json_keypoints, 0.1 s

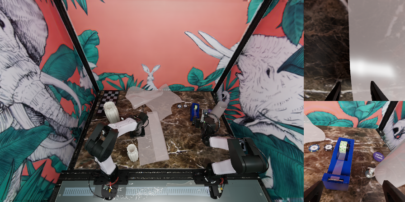R 372 -319 97, 91 -20 -36, -16 -98 14, 97. L 266 159 19, 15 3 -99, 16 -99 0, 47. Camera -134 79 882, 65 -2 -76, -1 -100 2
{"right": {"points": [262.8, -295.1, 140.7, 381.2, -261.7, 88.9, 362.8, -376.1, 105.2]}, "left": {"points": [247.3, 156.2, 137.1, 271.3, 126.4, 18.6, 260.4, 192.6, 18.7]}}

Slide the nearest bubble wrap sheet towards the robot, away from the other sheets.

{"left": {"points": [247.8, 155.5, 134.9, 271.7, 126.5, 16.2, 260.9, 191.9, 16.6]}}
